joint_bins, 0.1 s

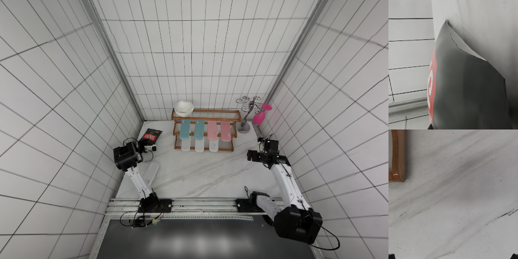R joints -11 58 48 -45 -3 -4, 265 -347 163, 56 -7 -82, -12 -99 0, 91. L joints 31 127 53 49 41 105, 474 460 35, 93 -21 -31, -31 4 -95, 28. Camera -127 61 889, 65 0 -76, 0 -100 0

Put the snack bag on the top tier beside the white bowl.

128 128 128 128 128 128 251 129 117 117 138 130 121 69
